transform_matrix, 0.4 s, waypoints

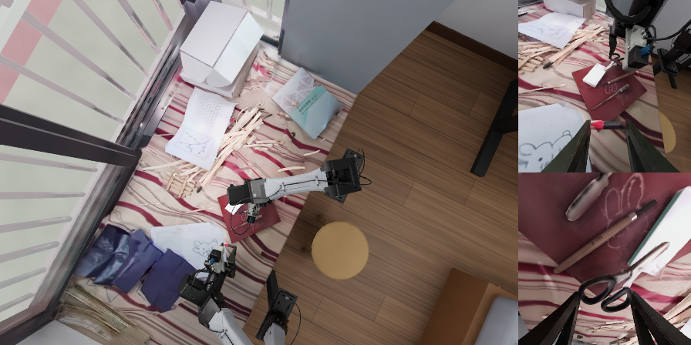R 286 -96 56, 1 1 -100, 97 22 2, 67. L 289 131 115, 8 -84 -54, -94 -24 24, 46. Camera 284 -99 1127, 3 -6 -100, -89 -45 0
right matrix: -0.223 0.975 0.015 0.286 0.975 0.223 0.008 -0.096 0.004 0.016 -1.000 0.056; gripper: 0.067
left matrix: 0.331 -0.940 0.078 0.289 -0.493 -0.243 -0.835 0.131 0.804 0.238 -0.544 0.115; gripper: 0.046

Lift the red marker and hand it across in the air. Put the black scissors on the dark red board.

right matrix: -0.225 0.974 0.011 0.283 0.974 0.225 -0.005 -0.094 -0.008 0.010 -1.000 0.029; gripper: 0.057
left matrix: -0.020 -1.000 0.004 0.294 -0.378 0.004 -0.926 0.139 0.926 -0.020 -0.378 0.151; gripper: 0.035
